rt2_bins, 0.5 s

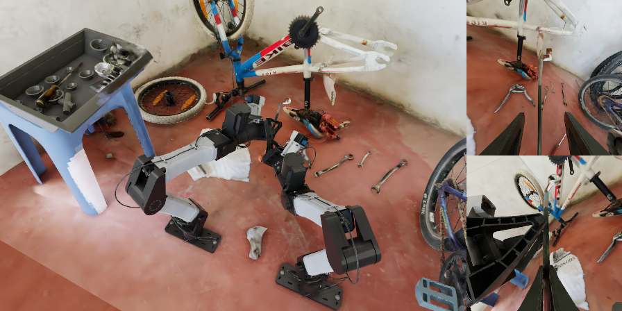R 299 52 259, 77 64 3, 48 -55 -68, 9. L 344 65 298, 87 -42 -25, -26 -83 49, 54. Camera -431 -162 983, 62 30 -72, 43 -90 -1

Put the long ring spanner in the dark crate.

0 128 128 128 128 128 128 255 139 125 124 128 128 128 103
